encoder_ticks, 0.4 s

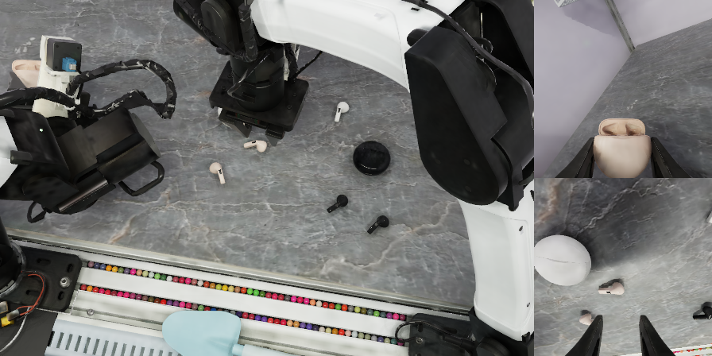R joints 55 118 94 -69 0 65, 221 11 55, -2 -2 -100, -19 -98 2, 37. L joints -52 67 16 -26 -80 -46, 217 295 100, 80 57 -18, 42 -75 -51, 49. Camera -148 -61 695, 43 8 -90, 17 -99 0
2671,3394,3121,1262,2044,2784,37,1460,2808,2228,1756,1139,1528,49

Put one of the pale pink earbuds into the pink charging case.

2668,3394,3114,1284,2042,3230,37,1460,2808,2228,1756,1140,1528,8
